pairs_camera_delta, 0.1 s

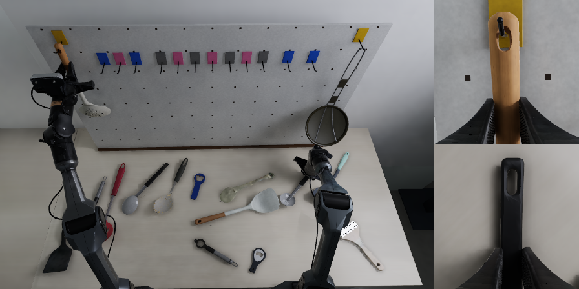R 399 132 1305, 13 39 91, 73 58 -35, 17. L -451 -233 905, -10 -91 40, 99 -8 7, 19. Camera 1181, 1 -54 -84

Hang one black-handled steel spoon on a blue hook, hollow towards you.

R: grip=-17 | L: position x=-1 y=+0 z=-2 rotation rx=+0.4 ry=+0.1 rz=-0.2 grip=-19
